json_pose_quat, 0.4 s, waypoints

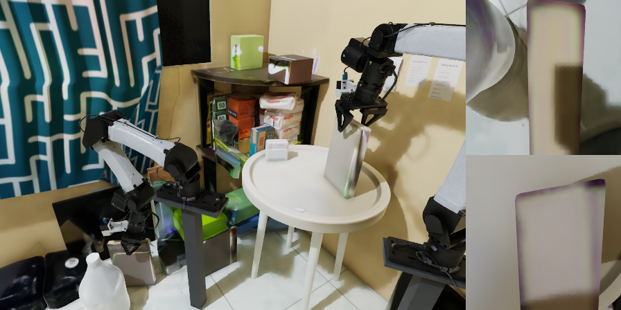R 230 -91 701, 21 14 -97, 57 -82 0, 70. L -20 569 215, -15 28 -95, 90 44 -1, 56. Camera -563 -47 987, 82 33 -47, 38 -93 1
{"right": {"position": [0.230, -0.091, 0.701], "rotation": [0.035, -0.947, -0.296, -0.120], "gripper": 0.070}, "left": {"position": [-0.020, 0.569, 0.215], "rotation": [0.141, -0.522, -0.837, -0.082], "gripper": 0.056}}

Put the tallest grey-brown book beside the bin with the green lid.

{"right": {"position": [0.235, -0.091, 0.681], "rotation": [0.049, -0.943, -0.298, -0.141]}, "left": {"position": [-0.019, 0.574, 0.207], "rotation": [0.145, -0.528, -0.832, -0.091]}}
